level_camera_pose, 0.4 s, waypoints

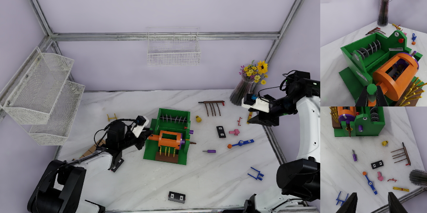R 364 583 439, -42 84 33, 26 -23 94, 43. L -45 729 458, 74 32 59, 63 -2 -78, 12. Camera 878, 0 77 64, 100 0 0
R591646360458584533526477594043 L489682364574532559563498422012

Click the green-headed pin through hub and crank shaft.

R591646360458585533526477594044 L490680365575528559562500421000
